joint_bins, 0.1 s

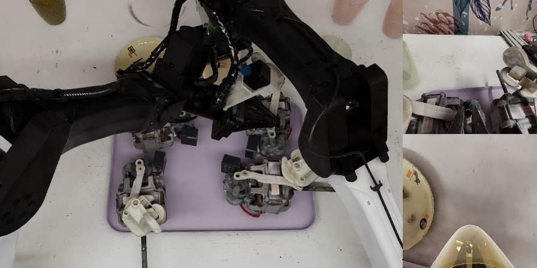R joints 30 150 144 -65 4 10, 507 -32 62, 30 9 -95, 32 -95 1, 6. L joints -38 122 77 7 54 28, 324 -117 117, -13 -92 -36, -99 11 7, 8. Camera -2 1 728, 44 -1 -90, -1 -100 0

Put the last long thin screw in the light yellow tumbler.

128 128 128 128 128 128 3 128 128 128 129 128 128 9
